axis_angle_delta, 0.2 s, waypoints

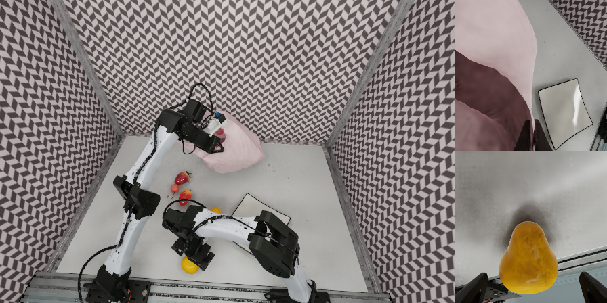R 99 68 50, -24 9 -97, -47 -88 4, 92. L 442 -8 259, 22 -65 -73, -69 -63 36, 3. Camera -116 -48 881, 66 2 -75, 5 -100 2

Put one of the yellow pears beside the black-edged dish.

right position: -0.2 0.7 -1.9; rotation: 0.83 -0.55 0.06 1.5
left position: 0.0 0.0 0.0; gripper: 0.0
